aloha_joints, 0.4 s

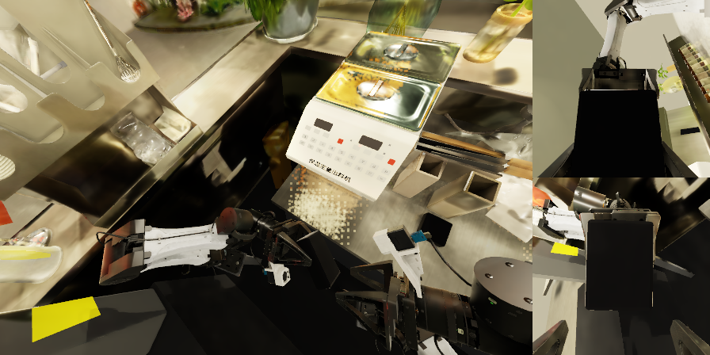R joints 42 46 68 -61 -44 31, 64 -94 343, -5 89 -45, 51 -36 -78, 94. L joints -53 70 25 71 45 105, 95 -19 329, -19 -93 30, 50 -36 -79, 70. Camera 62 4 734, 39 28 -88, 31 -94 -16
[-0.933, 1.230, 0.440, 1.233, 0.793, 1.838, 0.74, 0.734, 0.796, 1.181, -1.062, -0.764, 0.549, 0.99]

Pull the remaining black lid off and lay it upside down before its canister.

[-0.933, 1.230, 0.440, 1.233, 0.793, 1.838, 0.30, 0.917, 0.807, 1.085, -0.815, -0.569, 0.728, 1.00]
